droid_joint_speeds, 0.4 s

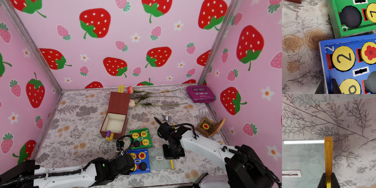R joints 32 79 43 -55 1 34, 168 -200 41, 0 -1 -100, -3 -100 1, 8. L joints -70 83 36 -18 -20 -59, 157 45 37, 46 -27 -85, -16 -96 22, 12. Camera -75 -23 810, 68 -5 -73, -7 -100 0

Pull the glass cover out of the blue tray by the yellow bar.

[-0.12, -0.04, -0.04, -0.01, 0.00, -0.12, 1.00, 0.00, 0.00, 0.00, 0.00, 0.00, 0.00, 0.88]
